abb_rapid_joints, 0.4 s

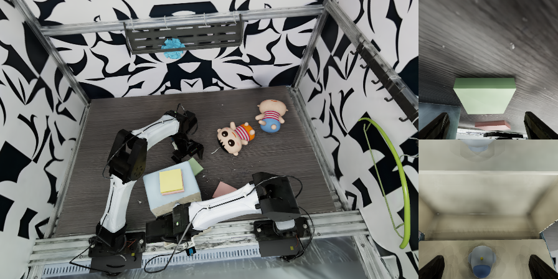R joints 94 105 77 -53 30 -106, 62 68 92, 48 16 -86, -29 96 1, 87. L joints -36 132 104 -72 25 -69, 294 14 33, -34 -26 -91, 59 -80 1, 78. Camera -170 -38 909, 55 -3 -83, -8 -100 -2
T_ROB_R: MoveAbsJ [94.2,105.1,76.5,-52.6,29.8,-106.0], vmax, fine, tool0;
T_ROB_R: g_MoveTo 87.1;
T_ROB_L: MoveAbsJ [-35.7,131.5,104.0,-71.6,24.5,-69.4], vmax, fine, tool0;
T_ROB_L: g_MoveTo 78.1;

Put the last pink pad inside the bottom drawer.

T_ROB_R: MoveAbsJ [97.3,90.3,65.5,-56.0,23.2,-94.6], vmax, fine, tool0;
T_ROB_R: g_MoveTo 87.4;
T_ROB_L: g_MoveTo 77.2;
